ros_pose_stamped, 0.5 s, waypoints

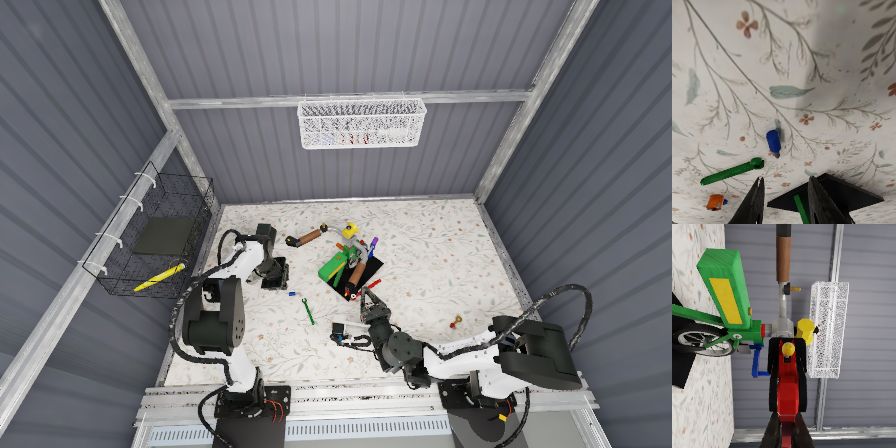R 214 -6 211, 96 26 5, -6 3 100, 7. L 322 239 64, 4 -24 -97, 100 -6 6, 32. Camera -118 74 898, 64 -1 -77, -3 -100 -1
right_pose: {position: {x: 0.2139, y: -0.0056, z: 0.2109}, orientation: {x: 0.408, y: 0.556, z: 0.565, w: 0.453}}
right_gripper: {position: 0.0075}
left_pose: {position: {x: 0.3219, y: 0.2391, z: 0.0644}, orientation: {x: 0.726, y: 0.676, z: -0.068, w: 0.105}}
left_gripper: {position: 0.0317}

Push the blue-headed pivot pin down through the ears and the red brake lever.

right_pose: {position: {x: 0.2139, y: -0.0058, z: 0.2110}, orientation: {x: 0.408, y: 0.556, z: 0.565, w: 0.454}}
right_gripper: {position: 0.0000}
left_pose: {position: {x: 0.3119, y: 0.2379, z: 0.0520}, orientation: {x: 0.711, y: 0.691, z: -0.091, w: 0.091}}
left_gripper: {position: 0.0319}
